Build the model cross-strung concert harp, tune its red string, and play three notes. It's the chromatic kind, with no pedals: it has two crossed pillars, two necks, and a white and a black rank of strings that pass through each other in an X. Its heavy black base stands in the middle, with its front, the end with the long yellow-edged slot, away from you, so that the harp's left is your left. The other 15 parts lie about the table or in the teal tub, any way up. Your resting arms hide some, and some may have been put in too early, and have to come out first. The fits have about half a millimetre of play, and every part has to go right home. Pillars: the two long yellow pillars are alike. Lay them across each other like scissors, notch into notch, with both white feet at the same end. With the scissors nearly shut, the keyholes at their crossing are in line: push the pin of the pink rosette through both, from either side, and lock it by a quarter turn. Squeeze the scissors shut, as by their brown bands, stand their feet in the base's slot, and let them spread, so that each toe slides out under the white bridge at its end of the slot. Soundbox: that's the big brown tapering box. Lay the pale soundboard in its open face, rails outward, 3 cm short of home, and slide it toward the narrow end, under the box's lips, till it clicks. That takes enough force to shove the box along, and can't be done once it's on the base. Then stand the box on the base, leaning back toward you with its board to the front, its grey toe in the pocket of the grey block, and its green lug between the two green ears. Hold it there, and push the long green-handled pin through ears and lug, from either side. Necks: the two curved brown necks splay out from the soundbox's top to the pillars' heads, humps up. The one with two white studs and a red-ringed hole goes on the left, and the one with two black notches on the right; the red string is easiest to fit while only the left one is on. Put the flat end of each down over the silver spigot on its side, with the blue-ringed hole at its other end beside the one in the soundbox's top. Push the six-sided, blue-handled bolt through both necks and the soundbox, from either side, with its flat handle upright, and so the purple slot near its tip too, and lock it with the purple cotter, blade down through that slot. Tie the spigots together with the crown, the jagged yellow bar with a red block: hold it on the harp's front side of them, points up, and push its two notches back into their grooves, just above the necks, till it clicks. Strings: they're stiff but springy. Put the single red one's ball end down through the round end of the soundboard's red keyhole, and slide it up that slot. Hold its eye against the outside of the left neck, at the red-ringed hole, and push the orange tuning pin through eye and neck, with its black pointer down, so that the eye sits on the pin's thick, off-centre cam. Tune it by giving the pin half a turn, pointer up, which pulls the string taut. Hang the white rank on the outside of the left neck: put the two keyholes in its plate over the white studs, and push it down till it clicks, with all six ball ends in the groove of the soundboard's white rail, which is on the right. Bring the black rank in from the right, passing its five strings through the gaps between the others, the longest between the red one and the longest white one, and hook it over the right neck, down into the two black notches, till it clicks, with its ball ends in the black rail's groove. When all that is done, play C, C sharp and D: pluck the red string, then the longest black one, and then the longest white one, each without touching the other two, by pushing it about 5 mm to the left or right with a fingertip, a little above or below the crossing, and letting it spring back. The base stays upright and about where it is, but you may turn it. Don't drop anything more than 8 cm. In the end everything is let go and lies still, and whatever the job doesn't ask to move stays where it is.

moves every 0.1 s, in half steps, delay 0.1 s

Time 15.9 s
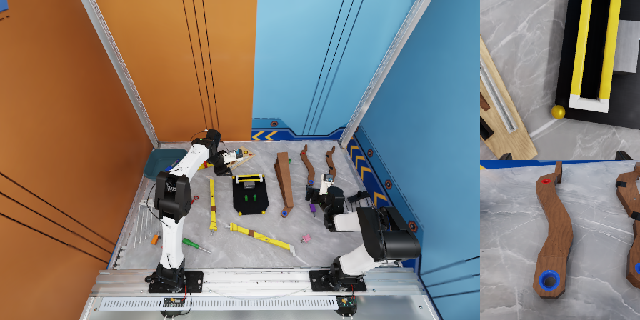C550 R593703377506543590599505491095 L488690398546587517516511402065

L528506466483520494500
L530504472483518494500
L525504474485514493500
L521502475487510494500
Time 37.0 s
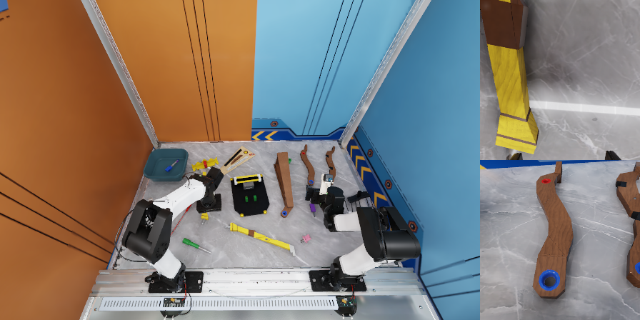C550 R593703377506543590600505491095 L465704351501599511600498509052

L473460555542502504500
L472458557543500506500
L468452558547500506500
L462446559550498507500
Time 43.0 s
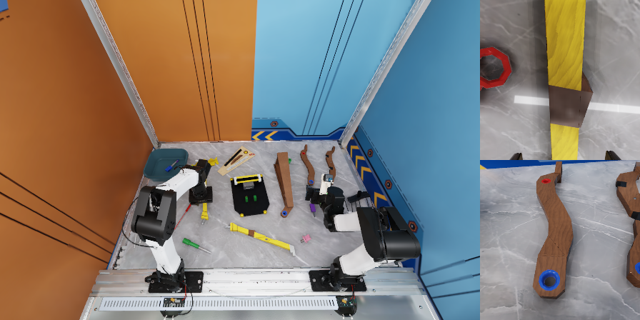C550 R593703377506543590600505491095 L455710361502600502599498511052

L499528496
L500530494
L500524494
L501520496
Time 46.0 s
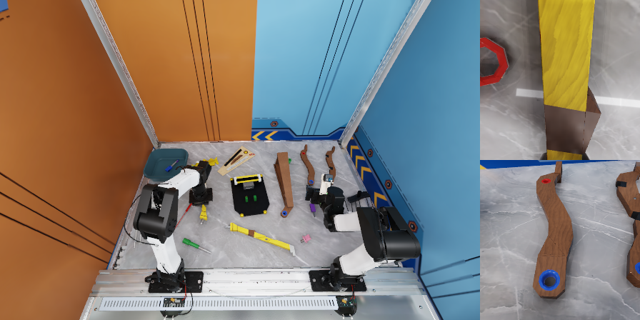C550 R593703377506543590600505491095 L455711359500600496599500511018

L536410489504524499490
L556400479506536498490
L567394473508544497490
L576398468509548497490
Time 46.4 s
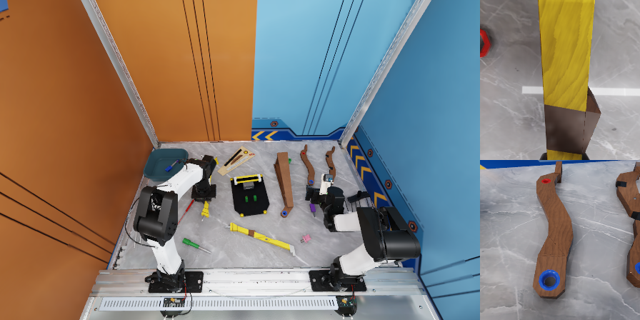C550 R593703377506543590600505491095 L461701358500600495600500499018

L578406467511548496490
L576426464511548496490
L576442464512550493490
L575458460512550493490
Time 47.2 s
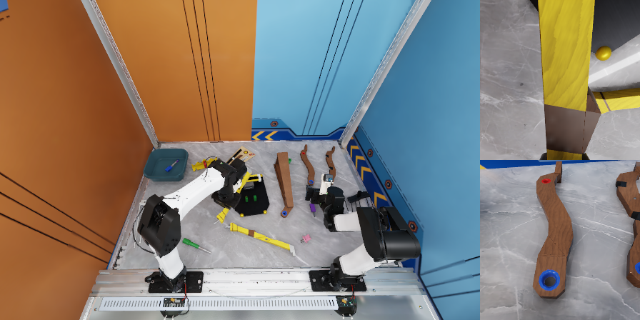C550 R593703377506543590600505491095 L487688345501600499586499449018

L571470451515548488490
L569476449514550486490
L568482448514550486490
L559500445512550487490
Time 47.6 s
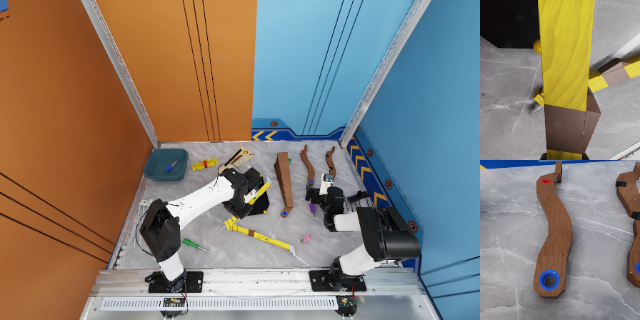C550 R593703377506543590600505491095 L498687335503600500570498429018

L552514443511550490490
L536510464511536490490
L526516467509532490490
L520524467507532491490
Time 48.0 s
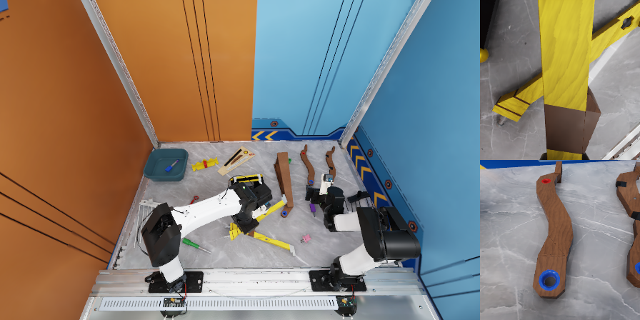C550 R593703377506543590600505491095 L504692325502600500552499415018

L517526466505528492490
L516526462506530494490
L516522469507526491490
L512518474507522491490
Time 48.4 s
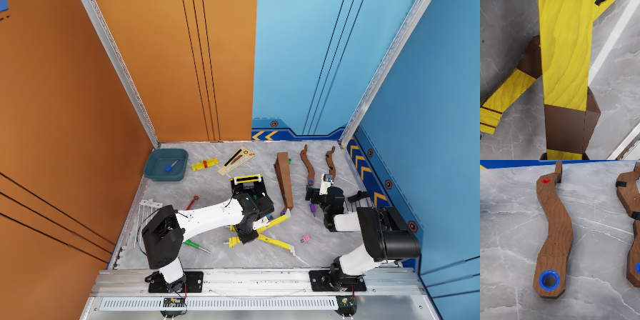C550 R593703377506543590600505491095 L503699318499600498540498408018

L513514484507518489490
L517510494506512487490
L518510498508510486490
L517504500508508486490
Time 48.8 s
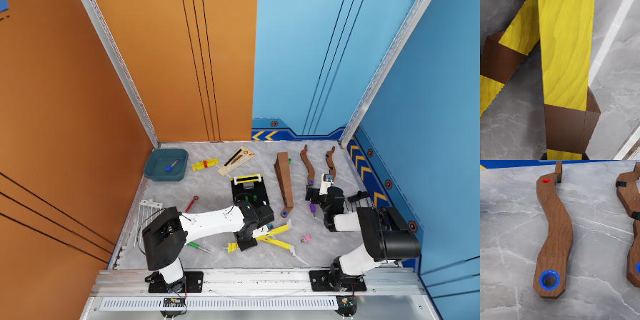C550 R593703377506543590600505491095 L503704314497600497533498406018

L515500501507506489490
L514498503507504489490
L512502504505504492490
L509506501505504492490
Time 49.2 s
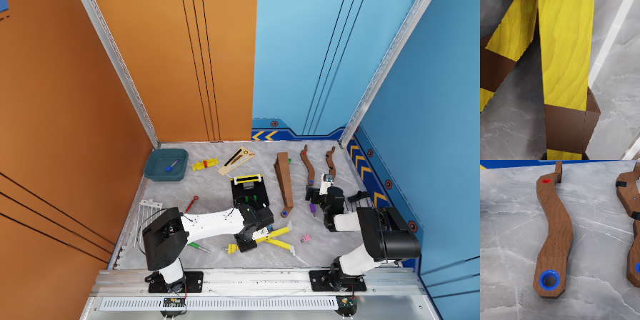C550 R593703377506543590600505491095 L503707313498600498531498405018

L509506501504504494490
L509504501504504494490
L512498504505504492490
L512498504504502492490
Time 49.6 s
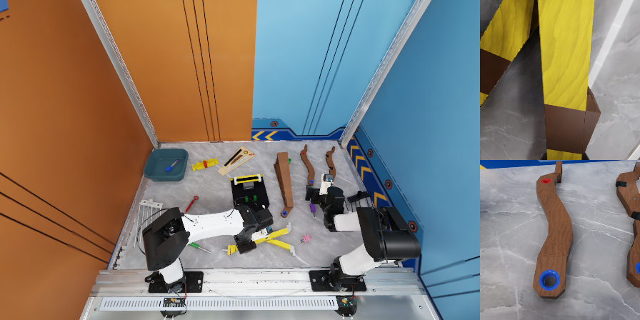C550 R593703377506543590600505491095 L502708313498600497531498405018

L511498502504502494490
L512496504504502494490
L512496504504502494490
L510496503504502494490
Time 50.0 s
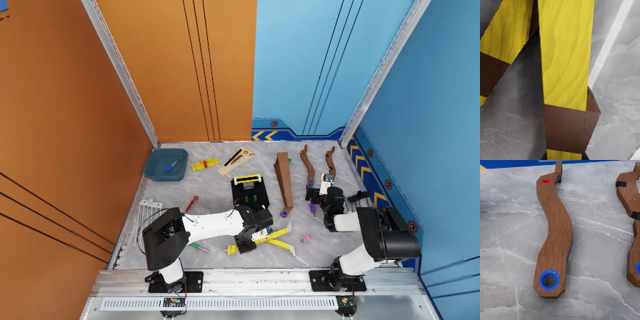C550 R593703377506543590600505491095 L503709313499600498531498405018

L507496502502502495490
L504496501
L503494501
L500494500
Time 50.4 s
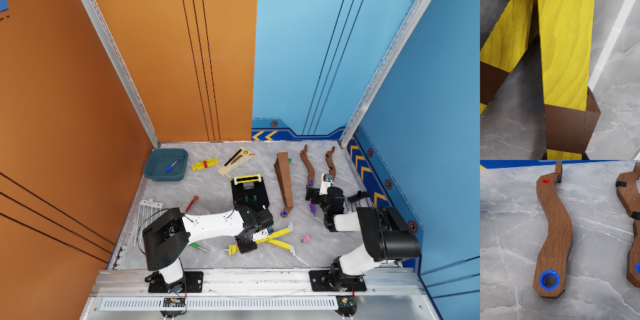C550 R593703377506543590600505491095 L504709313500600499530498405018

L500494500
L500496500
hold
hold
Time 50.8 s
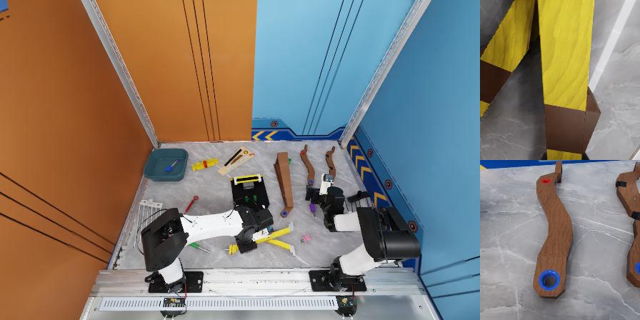C550 R593703377506543590600505491095 L504708313501600499530499405018

hold
L499506503
L499512504502500499490
L501514504
L499516504
L498516507
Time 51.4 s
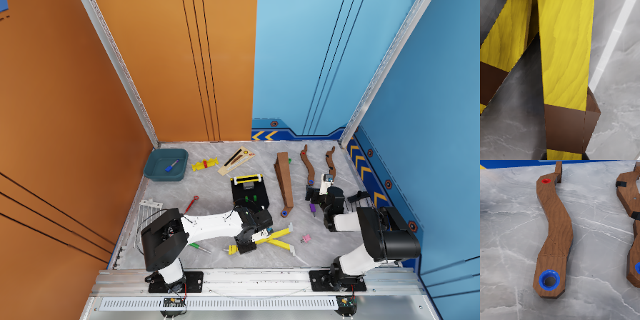C550 R593703377506543590600505491095 L503709313501600499530499404018

L498516505500500500490
L498512505
L502506506
L502506506
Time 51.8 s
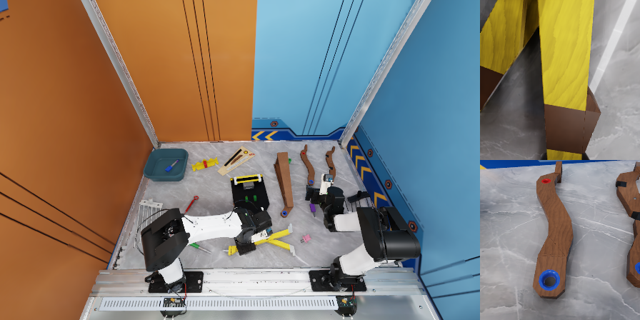C550 R593703377506543590600505491095 L503711313502600499529499404018

L499504504
L499506504
L499506503
L499504503
L499504503
L498504501
L498504501
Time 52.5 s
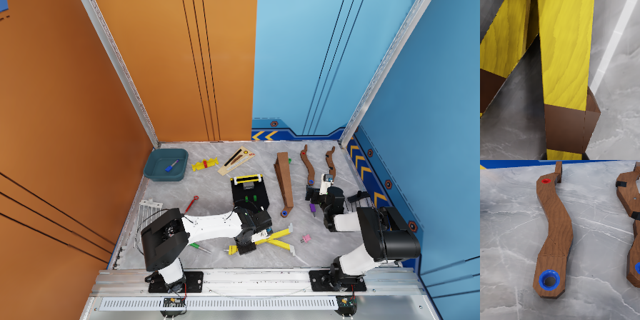C550 R593703377506543590600505491095 L503711314502600500529499404018

hold
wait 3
L499500503
L498500505
L499500504
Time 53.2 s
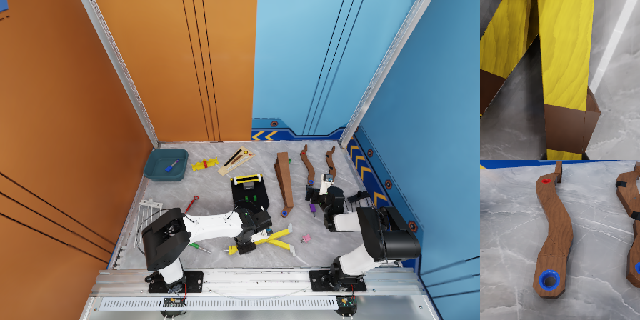C550 R593703377506543590600505491095 L503711314502600499529499404018

hold
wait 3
L503504501
L505508502
L505512502
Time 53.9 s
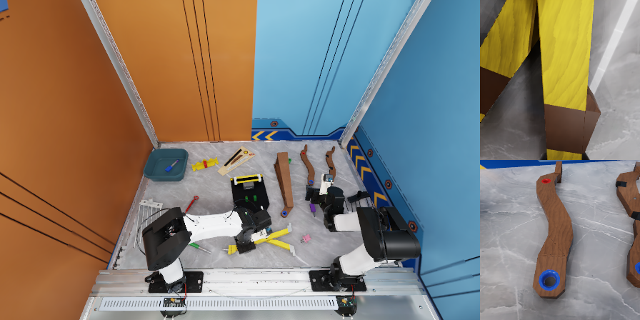C550 R593703377506543590600505491095 L503712314501600499529499404018

L504514501
L502516499
L497516497
L497514497
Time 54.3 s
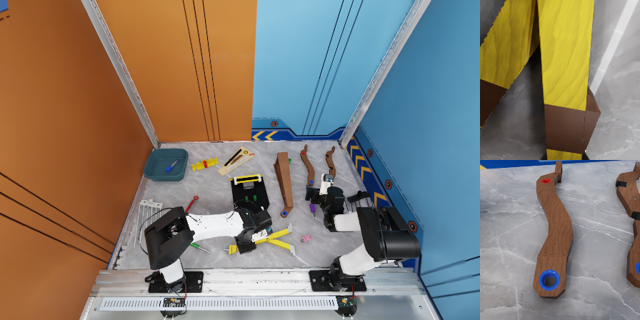C550 R593703377506543590600505491095 L503713314502600499529499404018

L497510497
L499506498
L499506498
L497506497
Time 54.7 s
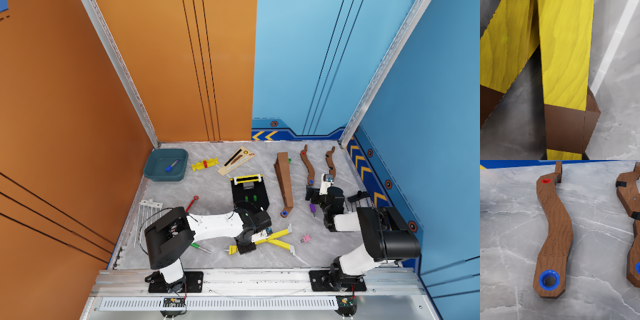C550 R593703377506543590600505491095 L503714314502600500529499404018

L497506497
L497504497
L497504497
L497504497
L497504497
L496504499
L496504499
L496504499
L496504499499502503490
L496504501499504503490
L494502502499506503490
L495502504499508503490
L495502504499510503490
L494502506499510503490
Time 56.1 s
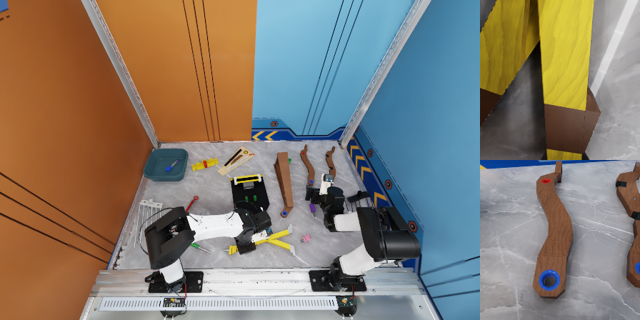C550 R593703377506543590600505491095 L504714314502600499528499404018

L493502509499510504490
L493502511501512504490
L493502511501512504490
L495500510501512504490
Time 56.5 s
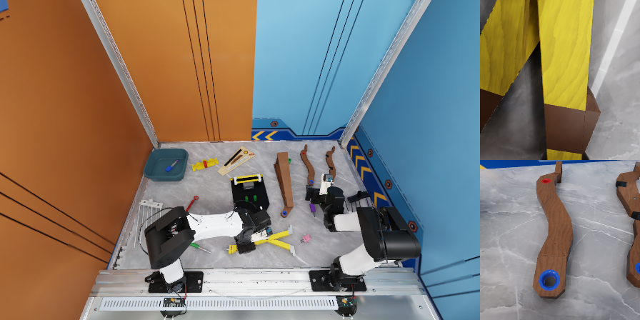C550 R593703377506543590600505491095 L503714315502600499525498403018

L493500511499512504490
L494500513499514504490
L496500512499514504490
L496500512501514504490
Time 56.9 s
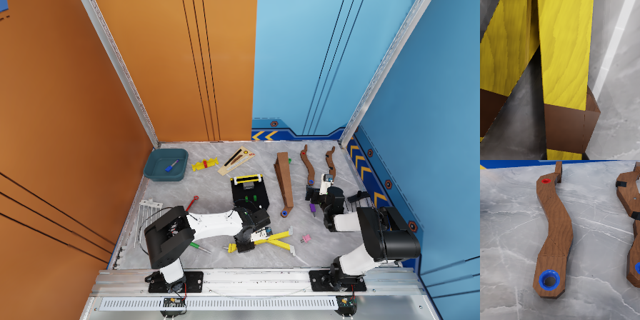C550 R593703377506543590600505491095 L503714316503600499522498402018

L497500510499512504490
L495500510499512504490
L496500512499512504490
L495500510499514504490
